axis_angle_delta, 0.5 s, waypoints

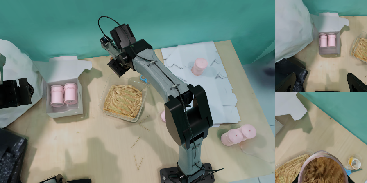R 442 -18 144, 37 29 -88, 65 -76 3, 51. L 279 278 323, 49 0 -87, 2 -100 1, 92. Camera 14 -44 849, 39 -5 -92, -12 -99 0

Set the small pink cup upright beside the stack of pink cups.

right position: -5.9 -17.0 5.6; rotation: -0.96 0.17 -0.23 3.1; gripper: 4.5
left position: 0.0 0.0 0.0
